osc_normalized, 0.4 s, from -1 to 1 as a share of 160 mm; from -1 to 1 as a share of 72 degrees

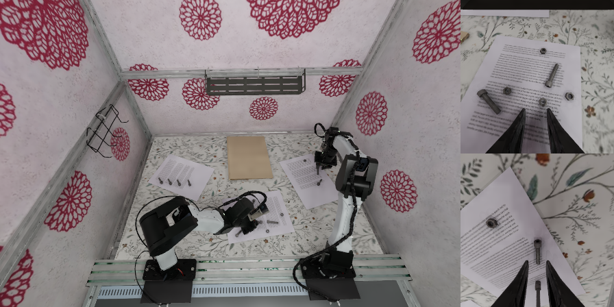R 461 -410 39, 7 -2 -100, -29 -96 0, 27. L 189 -48 25, 25 -65 -72, -94 -34 -2, 33. Camera -125 61 880, 63 0 -77, -1 -100 -1

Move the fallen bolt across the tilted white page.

[0.006, -0.001, -0.001, 0.000, 0.000, 0.000, 0.40, 0.003, -0.001, 0.002, 0.002, 0.001, 0.003, 0.30]
